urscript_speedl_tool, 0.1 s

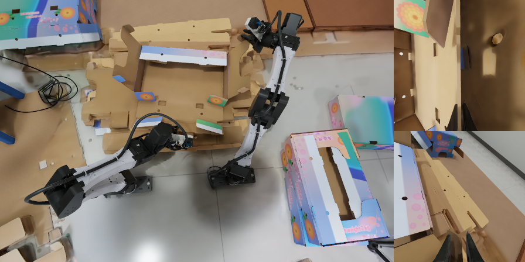R 220 706 709, -72 34 60, 46 -42 78, 17. L -61 889 357, 44 61 66, -7 76 -65, 3. Camera 1017, 3 93 36, 100 -3 0

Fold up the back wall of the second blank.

speedl(in_tool([0.003, -0.009, -0.005, 0.00, 0.00, 0.00]), a=5) # right
rq_move(211) # right
speedl(in_tool([0.000, 0.000, 0.000, 0.00, 0.00, 0.00]), a=5) # left
rq_move(255) # left
